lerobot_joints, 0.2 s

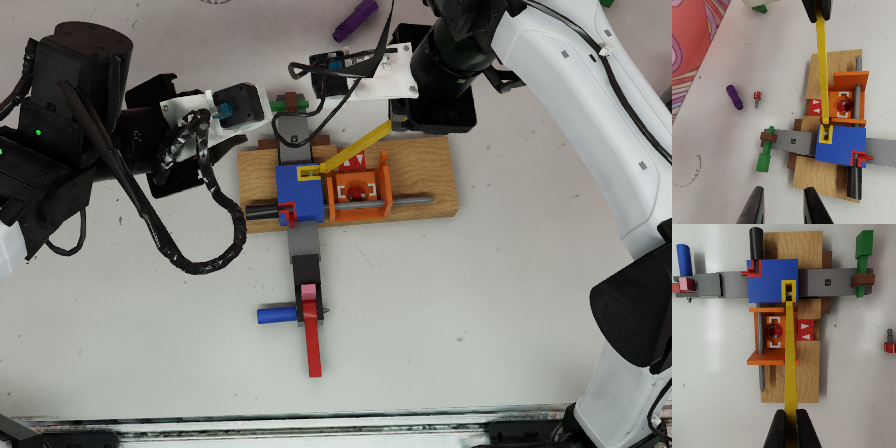R joints 26 111 110 -84 -14 -68, 324 -100 190, -2 25 -97, 100 7 0, 7. L joints -27 79 59 -23 24 47, 312 69 197, 41 -67 -62, -91 -25 -33, 23. Camera 0 0 854, 31 -5 -95, -3 -100 4
{"right_j1.pos": 26.4, "right_j2.pos": 110.9, "right_j3.pos": 110.1, "right_j4.pos": -84.2, "right_j5.pos": -14.2, "right_j6.pos": -67.5, "right_grip.pos": 8, "left_j1.pos": -26.8, "left_j2.pos": 78.6, "left_j3.pos": 58.5, "left_j4.pos": -23.2, "left_j5.pos": 24.2, "left_j6.pos": 47.0, "left_grip.pos": 25}

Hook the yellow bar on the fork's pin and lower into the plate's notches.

{"right_j1.pos": 26.5, "right_j2.pos": 110.6, "right_j3.pos": 107.7, "right_j4.pos": -82.4, "right_j5.pos": -14.1, "right_j6.pos": -67.8, "right_grip.pos": 0, "left_j1.pos": -26.8, "left_j2.pos": 78.6, "left_j3.pos": 58.5, "left_j4.pos": -23.2, "left_j5.pos": 24.2, "left_j6.pos": 47.0, "left_grip.pos": 25}
